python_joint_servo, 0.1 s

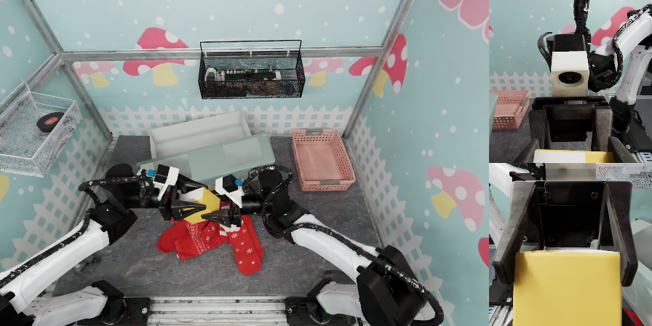R joints 37 73 43 22 -54 -6, 204 18 289, -2 100 -8, 100 2 -2, 54. L joints -29 64 43 20 62 0, 204 28 337, -1 -100 0, -100 1 2, 53. Camera -120 -78 881, 62 0 -78, 0 -100 0
right.servo_j([0.637, 1.269, 0.744, 0.382, -0.946, -0.103])
right.gripper.move(0.054)
left.servo_j([-0.510, 1.121, 0.759, 0.356, 1.089, -0.002])
left.gripper.move(0.053)

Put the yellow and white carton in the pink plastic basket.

right.servo_j([0.641, 1.266, 0.740, 0.408, -0.926, -0.097])
right.gripper.move(0.046)
left.servo_j([-0.507, 1.128, 0.767, 0.351, 1.084, 0.010])
left.gripper.move(0.042)
